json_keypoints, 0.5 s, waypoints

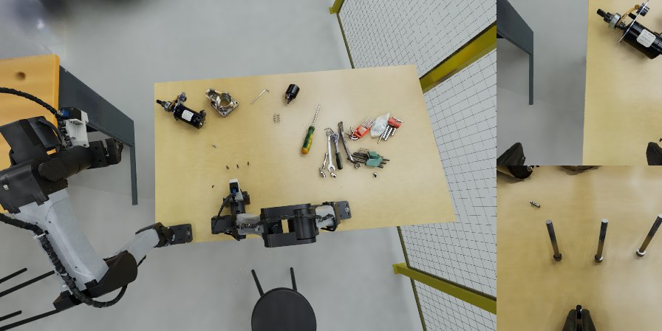R 167 21 12, 92 -1 -40, -1 -100 0, 6. L 277 355 324, 48 0 -88, -1 -100 0, 93. Camera 62 -18 915, 18 -3 -98, -14 -99 0
{"right": {"points": [57.2, 22.1, 59.5, 167.4, 34.2, 11.8, 167.3, 8.7, 11.9]}, "left": {"points": [219.2, 355.8, 429.1, 276.8, 299.0, 324.0, 277.7, 411.8, 324.0]}}

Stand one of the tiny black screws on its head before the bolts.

{"right": {"points": [57.4, 22.7, 59.4, 167.6, 45.5, 12.1, 167.7, 1.2, 11.7]}, "left": {"points": [219.2, 355.8, 429.0, 276.8, 298.9, 323.9, 277.7, 411.9, 324.1]}}
